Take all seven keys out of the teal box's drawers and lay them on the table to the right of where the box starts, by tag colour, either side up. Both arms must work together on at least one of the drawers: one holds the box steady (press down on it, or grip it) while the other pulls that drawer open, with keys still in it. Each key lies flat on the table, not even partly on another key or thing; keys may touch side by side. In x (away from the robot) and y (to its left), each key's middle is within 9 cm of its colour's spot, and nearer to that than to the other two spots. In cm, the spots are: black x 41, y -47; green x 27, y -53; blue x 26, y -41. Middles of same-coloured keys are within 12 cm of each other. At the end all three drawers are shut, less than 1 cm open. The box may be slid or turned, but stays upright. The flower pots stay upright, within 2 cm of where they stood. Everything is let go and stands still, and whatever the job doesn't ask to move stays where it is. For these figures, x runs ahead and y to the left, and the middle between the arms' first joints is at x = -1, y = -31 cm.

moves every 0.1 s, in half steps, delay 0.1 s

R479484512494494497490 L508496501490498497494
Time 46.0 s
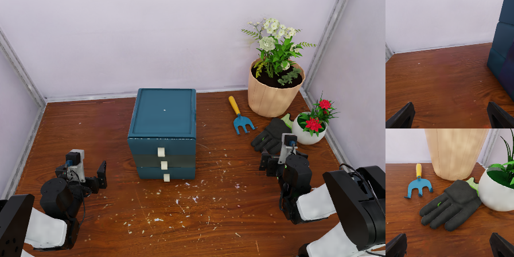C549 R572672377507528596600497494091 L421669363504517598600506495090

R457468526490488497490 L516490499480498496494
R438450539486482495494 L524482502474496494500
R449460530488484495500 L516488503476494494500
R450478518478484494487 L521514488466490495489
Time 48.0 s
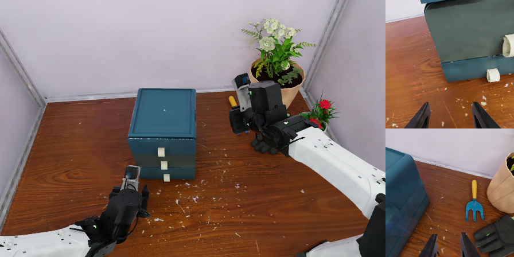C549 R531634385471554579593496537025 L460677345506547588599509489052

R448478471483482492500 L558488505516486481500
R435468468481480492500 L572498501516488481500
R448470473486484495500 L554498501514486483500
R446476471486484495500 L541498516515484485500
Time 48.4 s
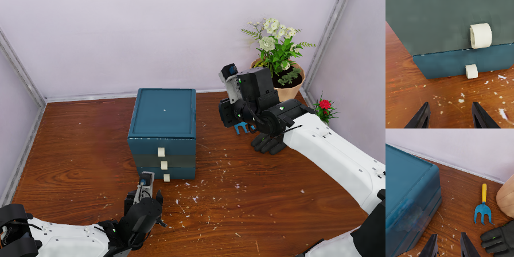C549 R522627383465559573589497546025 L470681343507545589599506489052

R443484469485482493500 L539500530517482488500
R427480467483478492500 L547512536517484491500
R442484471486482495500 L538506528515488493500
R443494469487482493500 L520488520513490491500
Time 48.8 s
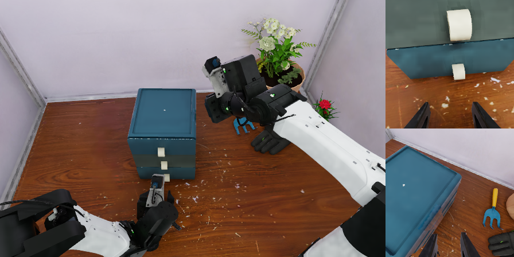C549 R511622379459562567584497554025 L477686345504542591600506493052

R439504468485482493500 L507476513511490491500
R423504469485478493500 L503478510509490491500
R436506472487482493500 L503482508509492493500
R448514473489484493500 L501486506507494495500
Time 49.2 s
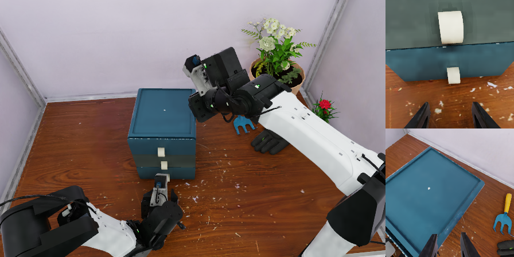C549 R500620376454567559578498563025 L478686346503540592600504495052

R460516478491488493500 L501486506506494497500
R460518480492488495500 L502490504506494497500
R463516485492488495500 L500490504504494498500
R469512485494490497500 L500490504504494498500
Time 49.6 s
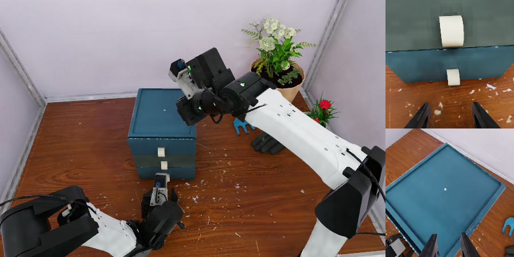C549 R494623373453570553574499567025 L478685347503539592600503495052

R473506489496492498500 L500492504504494498500
R475506488496492498500 L500492504504494498500
R477504490498492498500 L500492504504494498500
R477506490498492498500 L500492504504494498500
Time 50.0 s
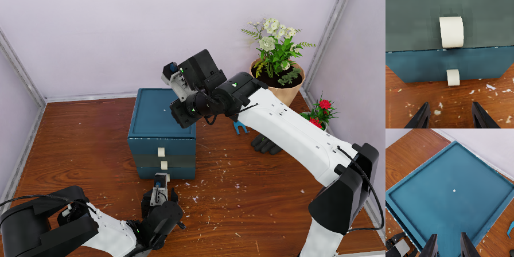C549 R490624372452571551572500569025 L478685347503539592600503495052

R479508490496492498500 L500492504504494498500
R481504492498492498500 L502494504
R486504495498494498500
R493502493
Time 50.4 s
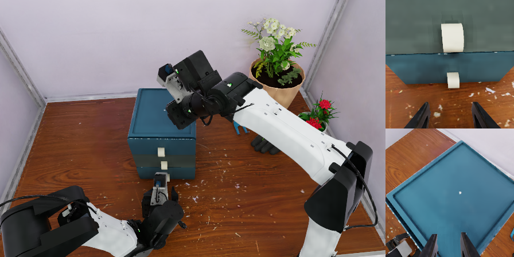C549 R488625371451572549570500571025 L479684347502537593600502497052

R494500495
R492500495
R492500495
R492502495
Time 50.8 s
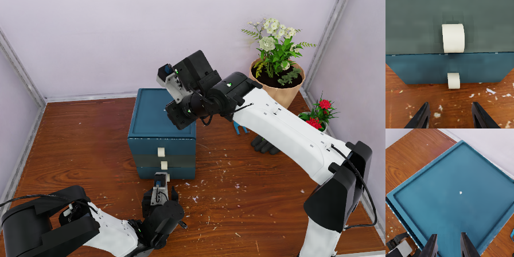C549 R487625371451572548570500571025 L479684347501537593600502498052

R492502495
R492502495
R492502495
R494502495
R494502495
R494502495
R496502496
R496502496
R496502498
R496502498
R496502498
R496502498
R496502498
R496500498
R496500498
R496500498
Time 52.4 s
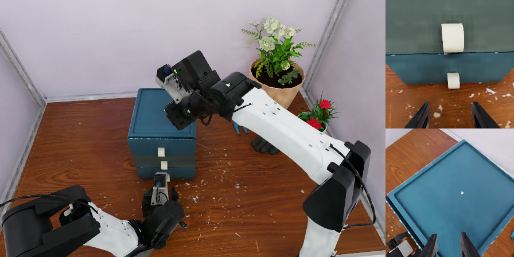C549 R487625371451573548569500572025 L479684347501537593600502498052

hold
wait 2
R499520508496500496500 L504510526
R503534516493502493500 L508518547
R503536516493502493500 L510516549
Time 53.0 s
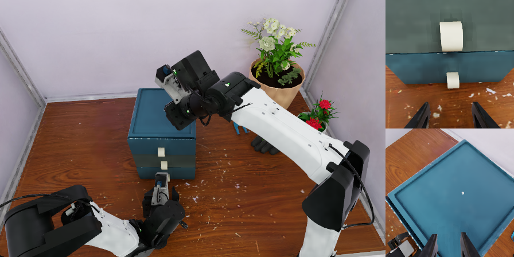C549 R486626371451573547569500572025 L479685348500537593600503498052

R505534512493502493500 L509506551
R505522511494502495500 L512494547503508494500
R507514509 L512494539502508496500
R505516511496502496500 L510494525502508496460
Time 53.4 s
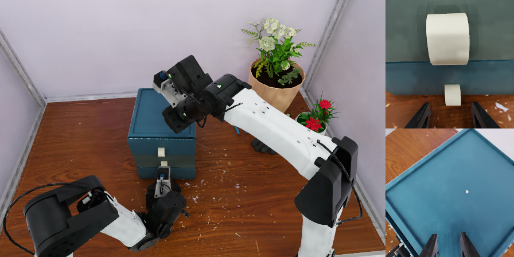C549 R485631372453577544569500573025 L479688355499538593600503500052

R505518511 L511494511502508498460
R505522512496504496500 L509494507502506498466
R505524511496504496500 L505494507502504498482
R505522511496504496500 L505494507502504498482
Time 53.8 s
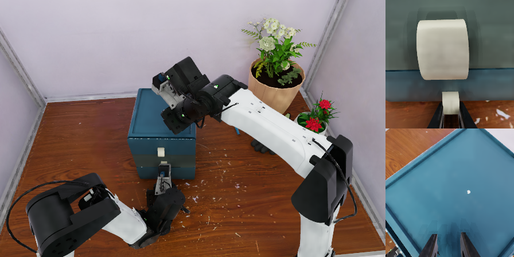C549 R485633372454578543569500573025 L480688357500538593600502499018

R507522511496504496500 L505494507502504498482
R507522511496504496500 L505494507
R507522511496504496500 L505494507
R507522511496504496500 L505494507
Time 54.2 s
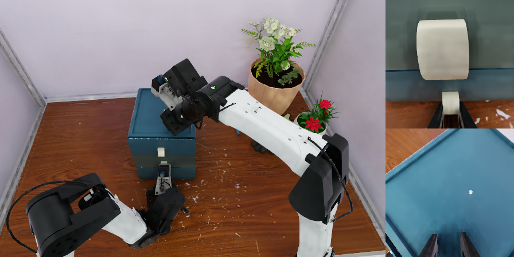C549 R484635373455579542569500573025 L480688357500538593600502499018

R507522511496504496500 L505494507
R507520509496504496500 L506494505
R509522509496504496500 L506496503
R509522507496504496500 L506496503
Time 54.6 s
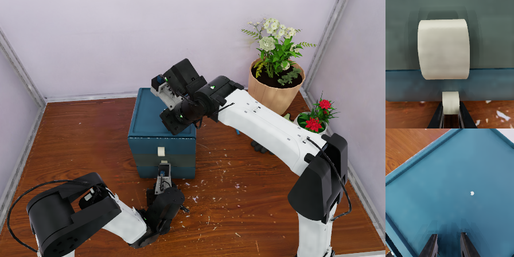C549 R484635373455579542569500573025 L480688357501537593600502498018

R509520507496504496500 L504496500
R509522507494504495500 L504496500
R511522507494504495500 L504496500
R509520507496504496500 L504496500
R512520505494504495500 L504496500
R512522505494504495500 L504496500
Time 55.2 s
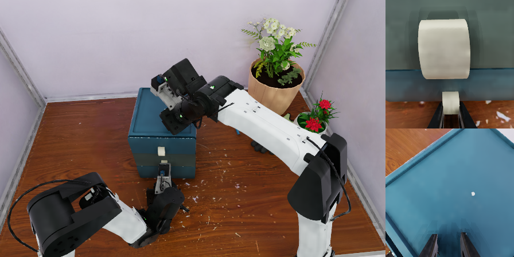C549 R484635373455578543569500573025 L480688358501537593600502498018

R512522505494504495500 L504496500
R512522505494504495500 L504496500
R512520505494504495500 L502496500
R506526503494504495500 L498502476
R500532500496504496500 L494508451
R500532500497504494500 L489508427
R502532500497502494500 L487508404
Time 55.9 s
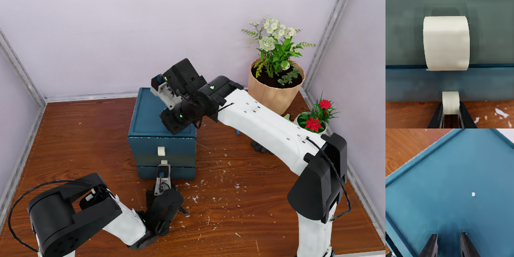C549 R484635373454578543569500573025 L480688355502536593600501497018

R506532501495504493500 L487508421
R506532501495504493500 L485506418496498504490
R506532501495504493500 L486506414496498504490
R506532501495504493500 L485506424496498504490
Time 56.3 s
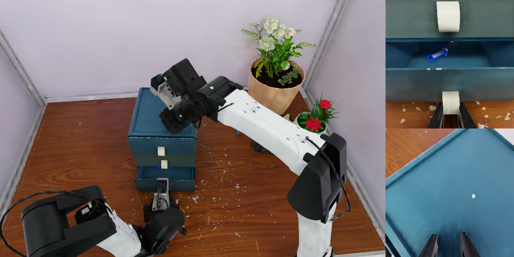C549 R483635374454578543569500573025 L480688344503535594600500497018

R506532499495504493500 L483504420496498504490
R508532499495504493500 L482504416496496504490
R508530499495502493500 L483504424496498504490
R510532497493502491500 L479504420
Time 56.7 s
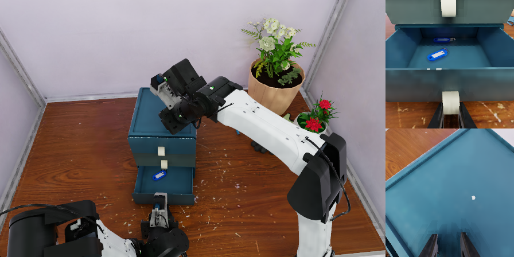C549 R483635374454577543569501572025 L479688333503535594600500497018

R510532497493502491500 L480502416
R510530497493502491500 L480502428
R511532495493502491500 L481500424
R511532495493502491500 L479500422
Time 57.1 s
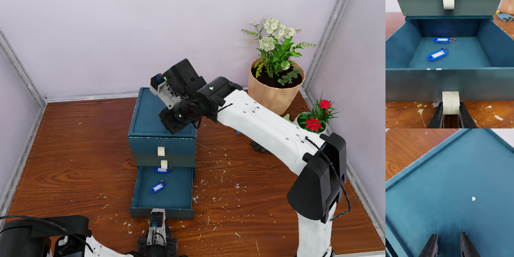C549 R483635374454577543569501572025 L479688322503535594600500496018

R511530495493502491500 L478500430
R511532495493502491500 L482500436
R511532495493502491500 L485498442
R511532495493502491500 L486496451
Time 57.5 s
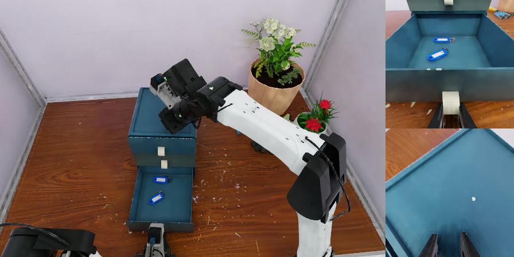C549 R483635374453577543569501572025 L479688312503535593600500497018

R511520495493502491500 L487496467
R512512495493502491500 L490496479
R511506495493502491500 L493496487
R512500495493502491500 L495496489
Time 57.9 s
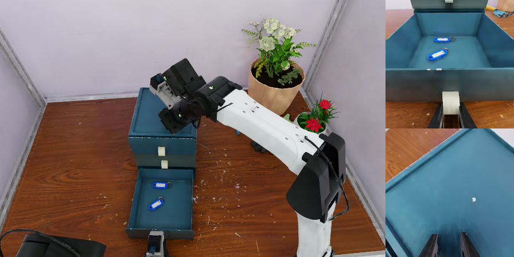C549 R483635374454578543569501572025 L479688308503536593600500497018

R511494495495502493500 L495496489
R511488495496502496500 L495496489
R511482495 L497496492
R508480497 L497496492
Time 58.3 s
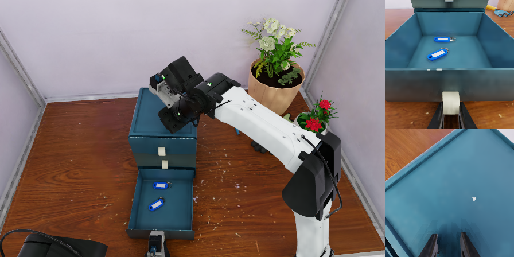C549 R483635374456580541569501572025 L480688308502536593600500498018

R506480499 L495496491
R504480500 L495496491
R504480502 L495496491
R504480502 L495496491
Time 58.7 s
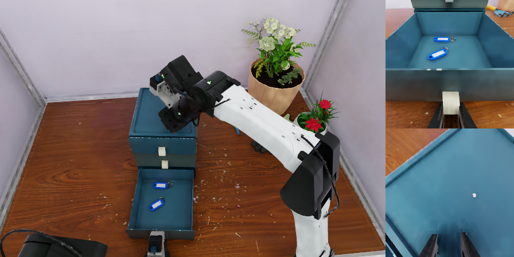C549 R484635373458581540569501572025 L480688308502536593600500498018

R502480502 L495496491
R500482502 L495496491
R498482504 L495496491
R498482504 L495496491
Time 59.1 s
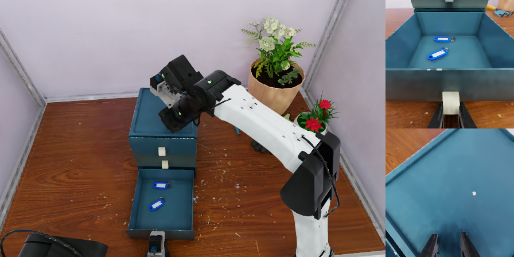C549 R484635373458582539569501572025 L480688308502536593600500498018

R498482504 L495496493
R498484504 L494496497
R500484504 L494496499
R500484504 L494496499
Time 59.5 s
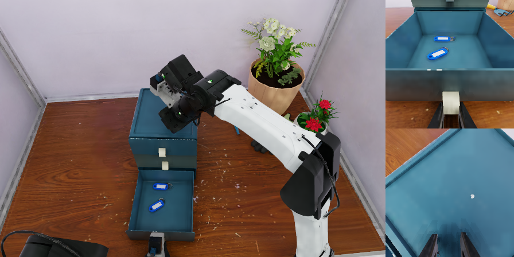C549 R484635373458582539569501572025 L480688307502537593600500498018

R500484504 L494496499
R498484504 L494496499
R498484504 L494496499
R498484504 L494496499
R498484504 L494498499
R498484504 L496496502
R500486504 L496496502
R500488504 L496496502
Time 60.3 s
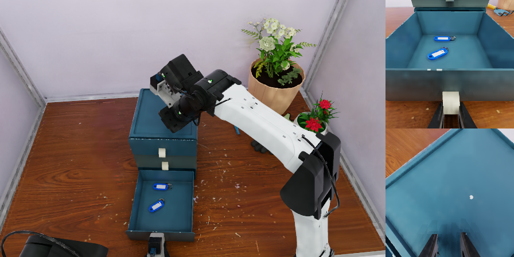C549 R484634373458581540569501572025 L480688307502537593600500498018

R498488504 L496496502
R498490502 L496498502
R498490502 L496498502
R498492502 L496496502
R498492502 L496496502
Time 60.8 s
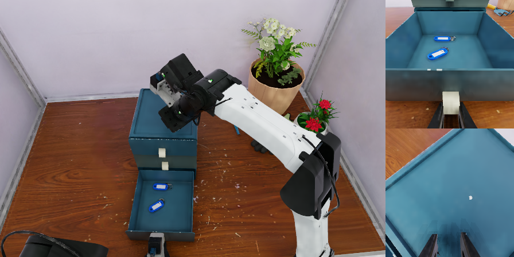C549 R484634373458581540569501572025 L480688307502537593600500498018

R498492502 L496496502
R498492502 L496498502
R500492502 L496496502
R500492502 L496498502
R500492500 L496498502
R500494500 L496498502
R500494500 L496498502
R500494500 L496496502
R500494500 L496496502
R500494500 L496498502
R500494500 L496498502
R500494498 L496498502
R500494498 L496496502
R500496498 L496498502
R502496498 L496498502
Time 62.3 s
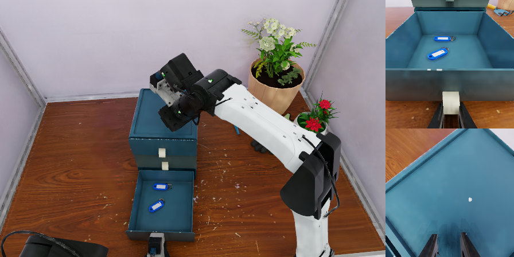C549 R484634374457581541569501572025 L480688307502537593600500498018

R502496498 L496498502502500504540
R502496498 L496498502502500504540
R502496498 L496496502502500504540
R502496498 L489496505504498504510
R502496498 L487496507506498505505
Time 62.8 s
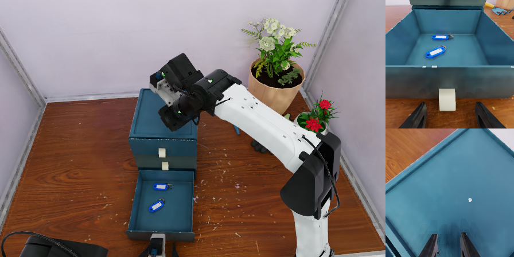C549 R484634374457580541569501572025 L481688306503538592600499497063

R502496498 L487496507506498505500
R502496498 L487496509506498505500
R502496498 L487496509505498507500
R502490498 L489474493489500507500
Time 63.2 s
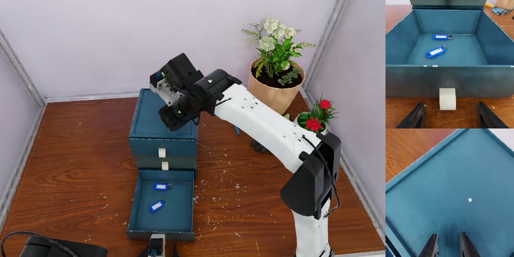C549 R484634374457580541569501572025 L481688306503538592600498497065

R500482498 L488452477473502508500
R500482498 L482426476465504505486
R502488498 L471410487465508507486
R504506496 L458420500468508515491
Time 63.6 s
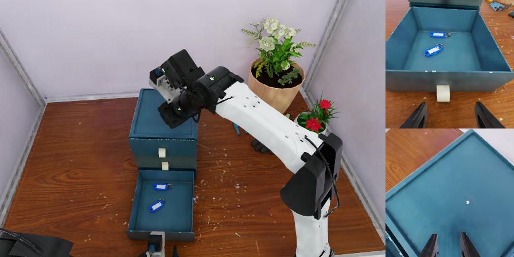C549 R483630374455579543569501572025 L482680302507550586600493496056

R505512494495500493500 L442436521476508520484
R505512494494500495500 L434446538480506522485
R504510496496500496500 L427450550482506520492
R502514498496500496500 L442466537488506519500
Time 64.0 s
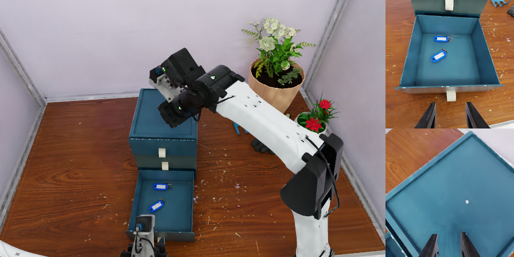C549 R483630374455579542569500572025 L476667304510562578599492494037

R502514496496500496500 L443472535490508519486
R502514496496500496500 L438474539492508519486
R502514498496500496500 L427464550491504513493
R504514498496500496500 L444470539495504512500
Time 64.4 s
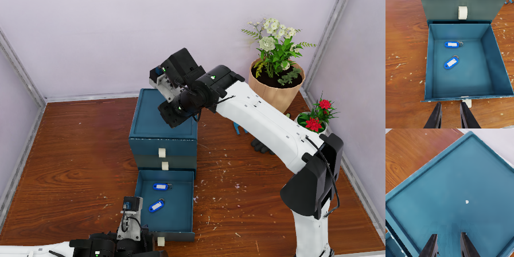C549 R484630374455579543569500572025 L468662310508568573600495494024

R504514498496500496500 L445474533495508512489
R502514496496500496500 L441476533495508514488
R502514496496500496500 L428468542495506510493
R502514498496500496500 L445470531497508506500
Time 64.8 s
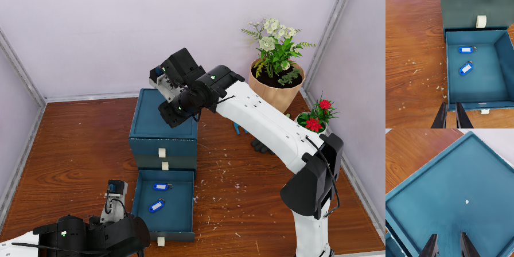C549 R484630374456579543570500572025 L457658315505571570600499494013

R504514498496500496500 L449472526499510506500
R504514498496500496500 L444474525497512506500
R502514498496500496500 L429470532497508506500
R502514496496500496500 L447472525502510504500
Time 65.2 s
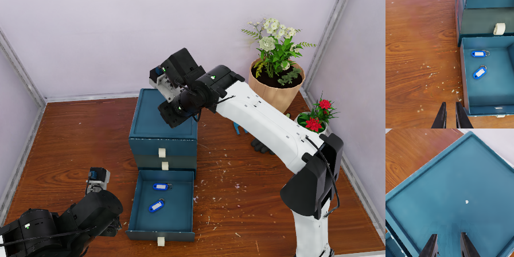C549 R484630374456579543570500572025 L446654320503574568600500496012

R502514496496500496500 L454470520504516502500
R504514498496500496500 L450476520504518504500
R504514498496500496500 L434472524506512501500
R504514498496500496500 L456470522508516501500
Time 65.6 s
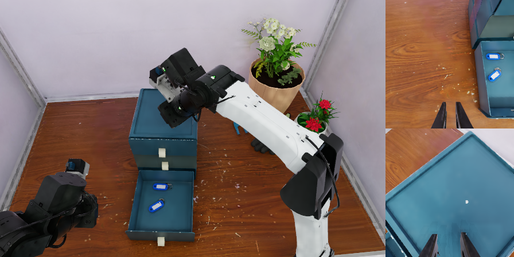C549 R484630374456579543570500572025 L434652322501576566600501498012

R502514496496500496500 L472472520510520499500
R502514496496500496500 L480472518514522499500
R502514496496500496500 L472474520516516499500
R504514498496500496500 L474472520518514500500
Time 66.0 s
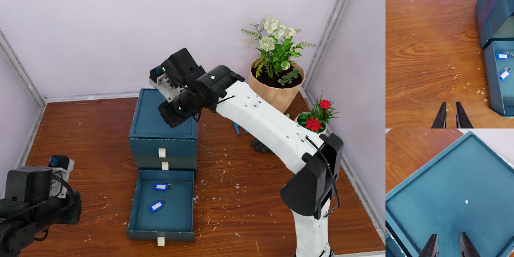C549 R484630374456579543570500572025 L426651323502577564600500496012

R504514498496500496500 L482472520518514502500
R502512498 L486470521518514502500
R502512498 L488470521518512502500
R502512498 L484472521516508503500
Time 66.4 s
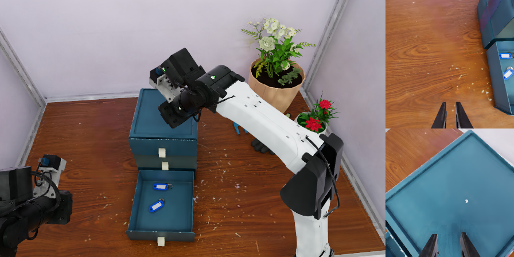C549 R484630374456579542570500572025 L423650323505576565600499493012

R500510498 L482474520516508503500
R500512498 L480478520514506503500
R500510498 L484478519514504503500
R502510500 L490478519514504503500
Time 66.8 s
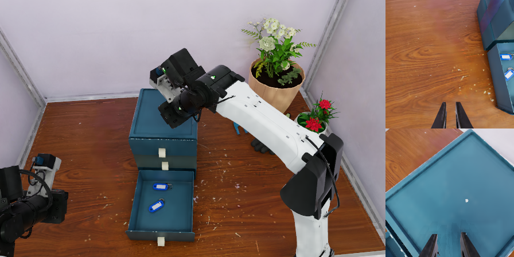C549 R484630374456579542570500572025 L420649323506575566600498492012

R502510500 L494478518514504503500
R500510500 L492480517514502503500
R500510500 L490480517512500505500
R500510500 L488480517512500505500
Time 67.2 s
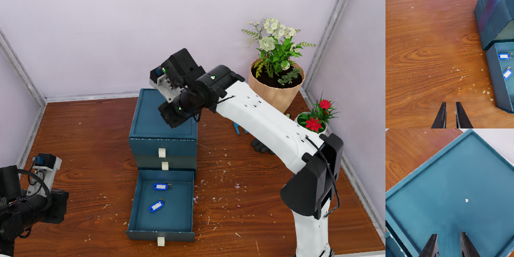C549 R484630374456579542570500572025 L421649324508575566599498490012

R500510500 L488480517512498505500
R500510500 L488480517512498505500
R500510500 L488480517512498505500
R500510500 L488480517512498505500
R500508500 L486480517512498505500
R500508502 L487482515512498505500
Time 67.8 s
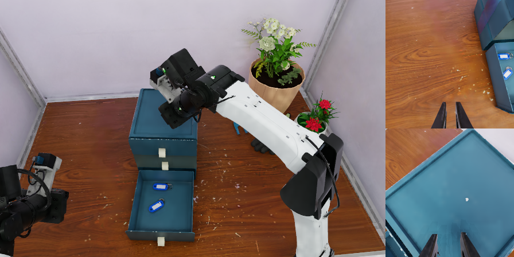C549 R484630373457580542570500572025 L421649324508575566599498490012

R498508502 L489482515512498505500
R498508502 L489482515512498503500
R498508502 L489482515512498503500
R498508502 L489482515512498503500
R498508502 L489482515512498505500
R498508502 L489482515512498505500
R500506502 L491482515512500505500
R500506502 L491482515512500505500
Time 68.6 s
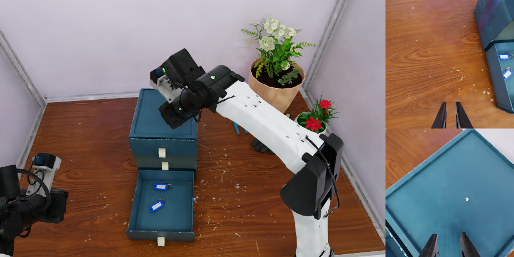C549 R484630373457580542570500572025 L421649324508574566599498490012

R498506502 L491482515512500505500
R498506502 L491482515512498503500
R491480467506512499512 L491482515512498503500
R486454432512526499512 L493484513510500503500
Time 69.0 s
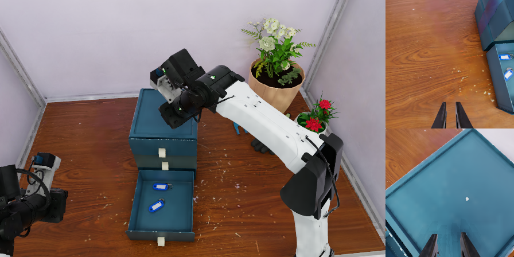C549 R484630373457580542570500571027 L420649324508574567599499490012

R476456409516532497524 L495486512508500503500
R479456404520536500517 L495488510508500503500
R491464421522540502509 L495488510508500503500
R499498442520544502518 L495488510508500503500
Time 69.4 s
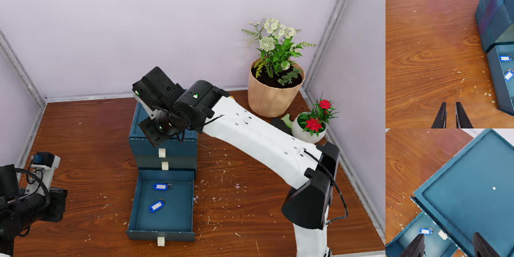C549 R476627358463578551576494565052 L420648324508573568599499490012

R496524453518546502518 L495488510508500503500
R494538459518544504510 L495488510508500503500
R489544471519544512511 L495488508506498503500
R488560481521542516511 L495490508506500503500
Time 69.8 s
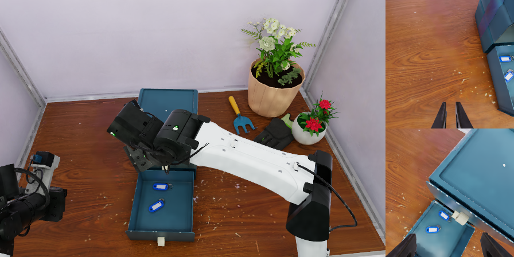C549 R474632347474575561585488551072 L420648325507573568599500490012

R487572487519542516506 L498492504
R491572491520542520500 L498494504
R490570495522540522500 L498496502
R496578496522540522500 L498496502
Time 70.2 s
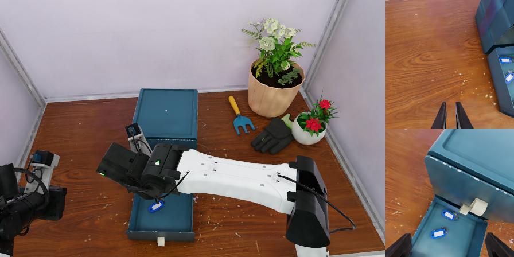C549 R472643343481571568592488538080 L420647325507572569599500490012

R500582500522538520500 L500496502
R504584502522538518500 L500496502
R508584503522536518500 L500496502
R511582513521534516500 L500496502
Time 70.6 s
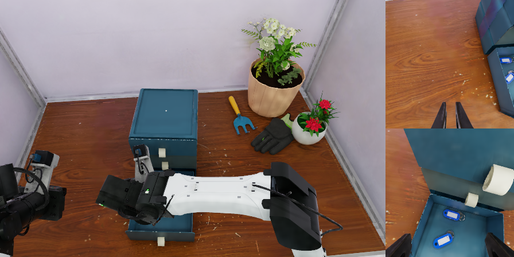C549 R472659341490564577598492519080 L420647325507572569599500490012

R512582519519532514500 L500496502
R512574525517528512500 L500496502
R512554521515522507500 L500496502
R514542525512518505500
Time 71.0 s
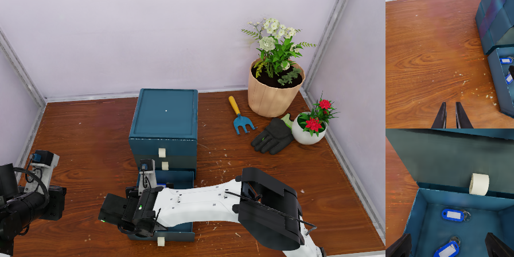C549 R473672342497559581600496506080 L420647326507572569599501490012

R512534527512514503500
R513534531510512501500
R515536532508512497500
R516540526505510494500
